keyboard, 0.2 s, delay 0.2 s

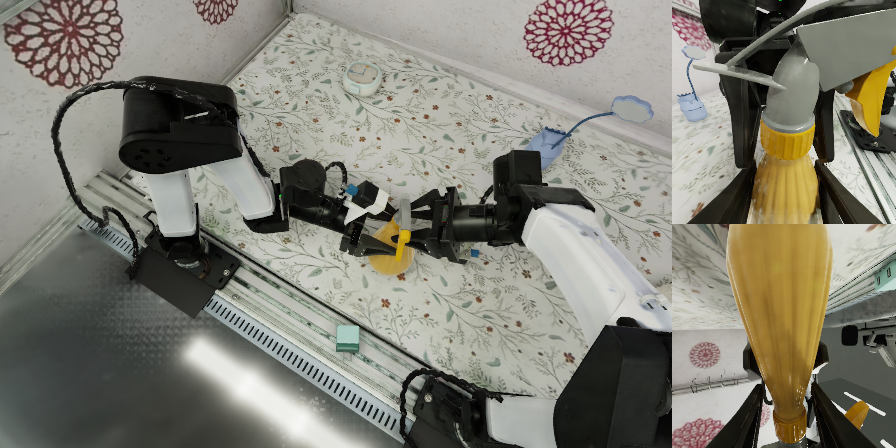R 111 544 261, -86 47 19, -24 -4 -97, 47. L 107 583 261, 95 8 -31, -31 -1 -95, 57. Camera 694, 0 90 44, 100 0 0

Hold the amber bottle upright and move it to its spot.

R> d28 r4 s5 i3 l3 L> x9
